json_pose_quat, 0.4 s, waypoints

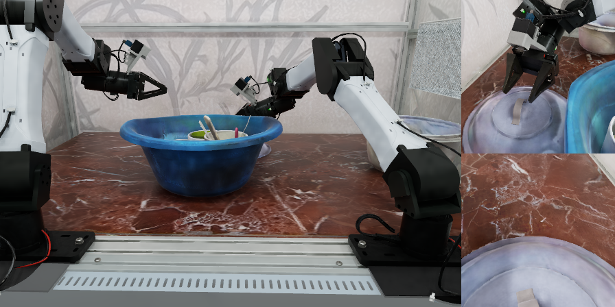R 558 -8 82, 16 90 -41, 99 -16 3, 56. L 462 181 196, 27 -95 -17, -96 -27 1, 46. Camera -438 -30 303, 95 3 -31, 3 -100 0
{"right": {"position": [0.558, -0.008, 0.082], "rotation": [0.343, -0.634, -0.550, -0.423], "gripper": 0.056}, "left": {"position": [0.462, 0.181, 0.196], "rotation": [0.391, 0.613, -0.458, 0.512], "gripper": 0.046}}

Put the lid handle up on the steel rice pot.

{"right": {"position": [0.558, -0.005, 0.055], "rotation": [0.345, -0.642, -0.549, -0.410]}, "left": {"rotation": [0.390, 0.613, -0.459, 0.511], "gripper": 0.047}}
